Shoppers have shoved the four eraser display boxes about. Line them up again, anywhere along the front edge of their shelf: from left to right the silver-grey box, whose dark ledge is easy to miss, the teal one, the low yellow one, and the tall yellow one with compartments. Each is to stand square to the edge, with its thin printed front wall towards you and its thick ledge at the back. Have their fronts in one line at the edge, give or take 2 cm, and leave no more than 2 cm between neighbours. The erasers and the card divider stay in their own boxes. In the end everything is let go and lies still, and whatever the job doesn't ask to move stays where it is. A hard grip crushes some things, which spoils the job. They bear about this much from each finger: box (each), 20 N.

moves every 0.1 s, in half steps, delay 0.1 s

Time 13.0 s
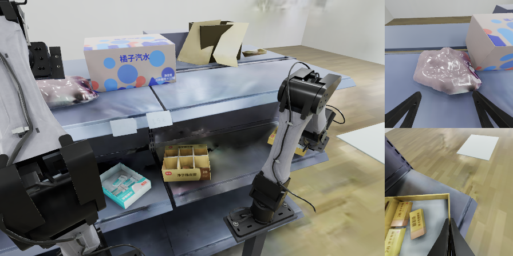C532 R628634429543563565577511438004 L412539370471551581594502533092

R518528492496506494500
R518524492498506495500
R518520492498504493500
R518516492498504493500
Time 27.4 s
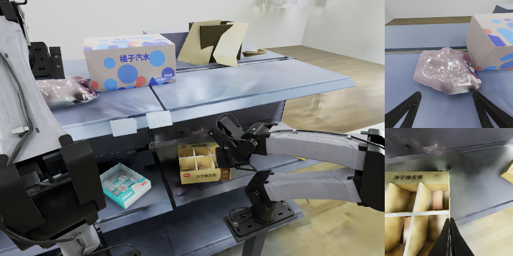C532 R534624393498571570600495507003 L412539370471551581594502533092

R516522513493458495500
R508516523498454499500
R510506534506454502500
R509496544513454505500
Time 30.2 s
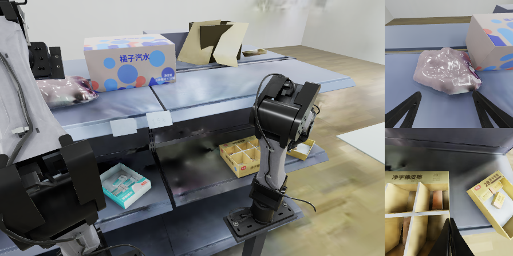C532 R579630415488576564595490530003 L412539370471551581594502533092

R478514500507492516500
R478514502508492514500
R476512501506492513500
R478504502505492510500
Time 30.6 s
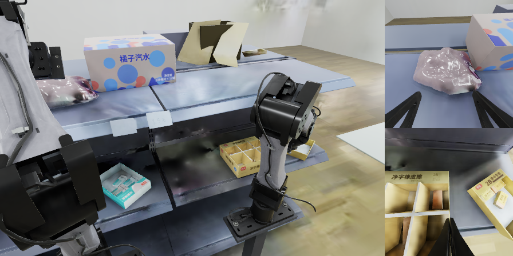C532 R579631415486575565595492530003 L412539370471551581594502533092

R482498502505494508500
R487496501504494506500
R489498500502496505500
R493498502
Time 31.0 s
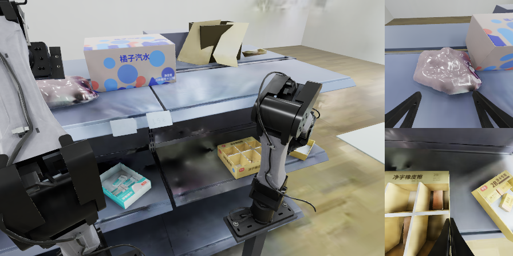C532 R577632415483574566594494532003 L412539370471551581594502533092

R496498500
hold
hold
hold
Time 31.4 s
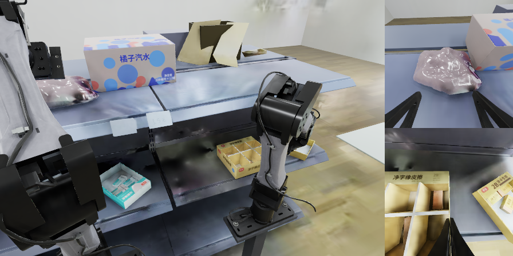C532 R576632415481573566594494533003 L412539370471551581594502533092

hold
R501500498499502502529
R501500498499502502529
R503502499498502499517
R503502497
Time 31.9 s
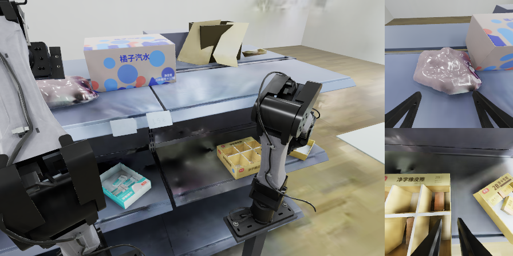C532 R576631416480572567594495533031 L412539370471551581594502533092

R503504497
R505504498
R505488498503502493500
R507472498507502488500
R504448500515502482500
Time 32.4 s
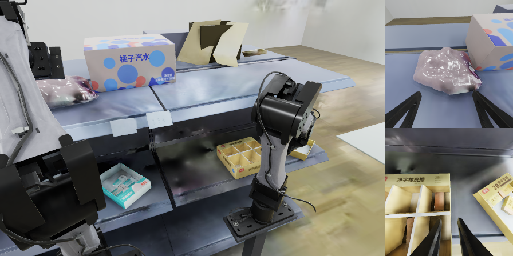C532 R576631416481572567594495533031 L412539370471551581594502533092

R503434497519502478500
R502436494519502479500
R501448492515500482500
R508462495510494487500
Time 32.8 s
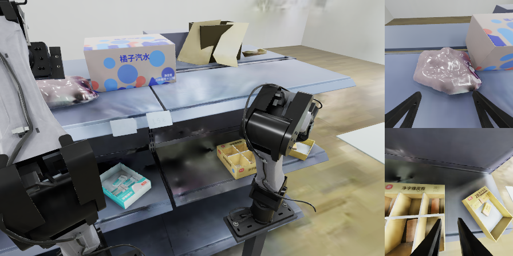C532 R577619417489564576593480531031 L412539370471551581594502533092

R517466500507488488500
R525472508505480491500
R528476515505472493500
R534496518497464501500
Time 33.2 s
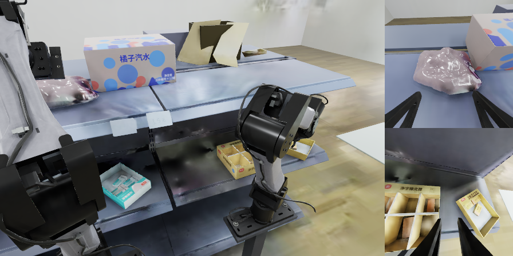C532 R581615417489562577591475533031 L412539370471551581594502533092

R535508520496458505500
R543522523494452510500
R543532523492448514500
R519522512496458511500
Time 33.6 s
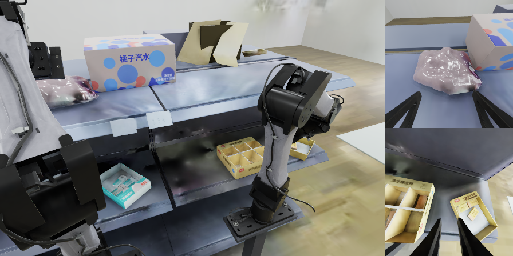C532 R591617422475565571585480548031 L412539370471551581594502533092

R512528507496458516500
R506528502495460519500
R511526504495466519500
R503530497495470519500
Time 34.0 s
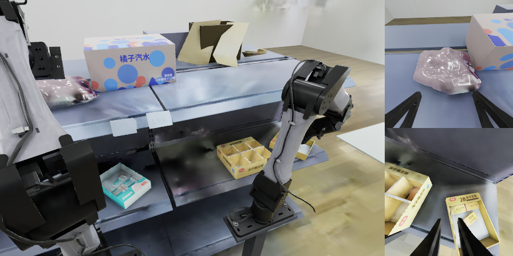C532 R599623426460567563576486563031 L412539370471551581594502533092

R495522492495472519500
R498518495496476520500
R495518492495480519500
R487516489495484519500
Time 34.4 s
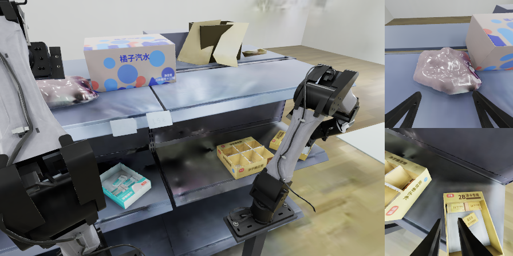C532 R604628428451566556568490572031 L412539370471551581594502533092

R487512490495486519500
R483514489495490517500
R481516488496492516500
R480516486496494516500
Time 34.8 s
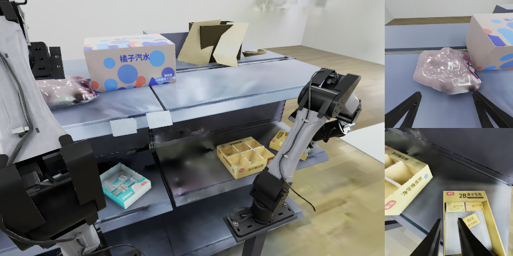C532 R605630428446565553565492576031 L412539370471551581594502533092

R481518488496496516500
R481516488496498516500
R483510489497498514500
R483504489498498512500
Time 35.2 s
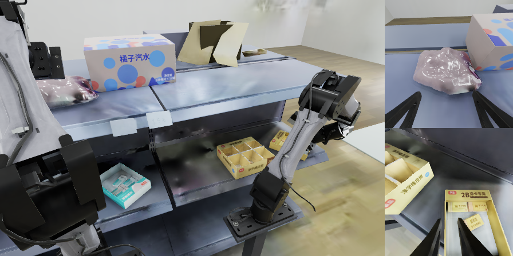C532 R604632428444565552564493577031 L412539370471551581594502533092

R483504489498498512500
R482504491497498514500
R482504491497498514500
R484504492496498511500
R488500493496500509500
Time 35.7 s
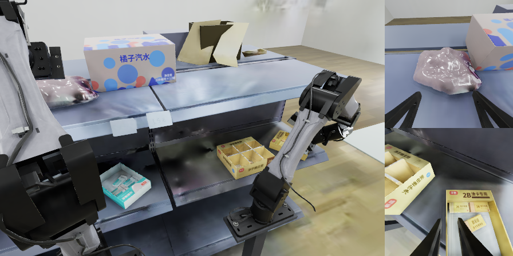C532 R604633427443564551563495577031 L412539370471551581594502533092

R493498495
R496498499
hold
hold
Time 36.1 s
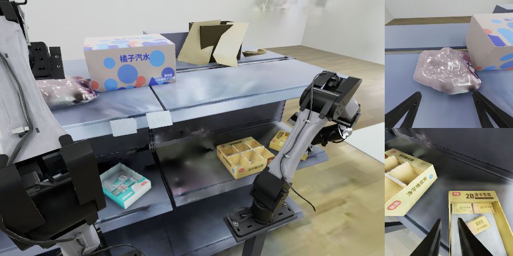C532 R602633426441562551564498577031 L412539370471551581594502533092

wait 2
R502510501501498498500
R504516500
R506518500
R506518500
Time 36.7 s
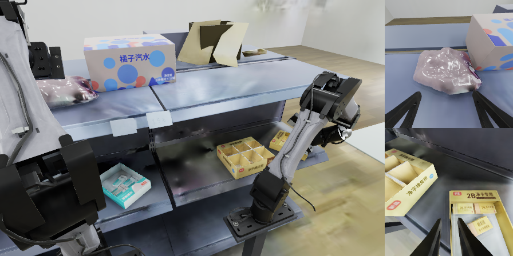C532 R602634426440562550563499577031 L412539370471551581594502533092

R509516499502498494500
R511518500505498493500
R511518500503498493500
R510518502502498494500
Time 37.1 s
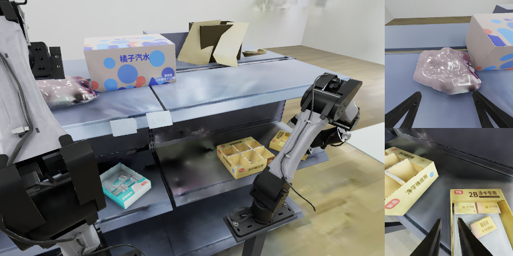C532 R602636426439562549563500578031 L412539370471551581594502533092

R510520502502500494500
R510518502502500494500
R512512502503500493500
R511510504503500493500
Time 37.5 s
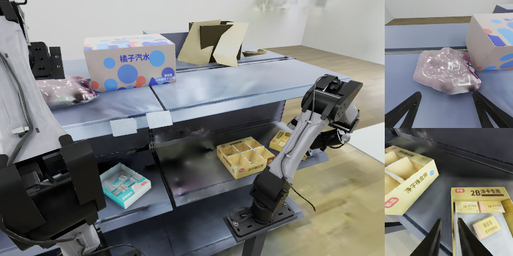C532 R602637425438561549563501578031 L412539370471551581594502533092

R511508504504500491500
R511508504504500491500
R511510504503500493500
R507508503503500493500
R504506500
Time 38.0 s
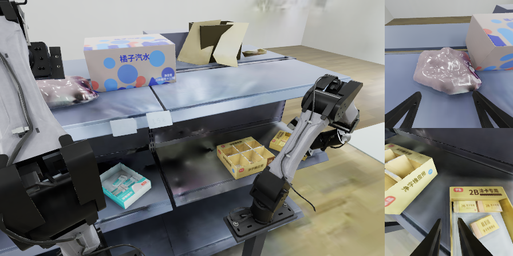C532 R603638426439562550563499578031 L412539370471551581594502533092

R503506499
R501502498
hold
hold
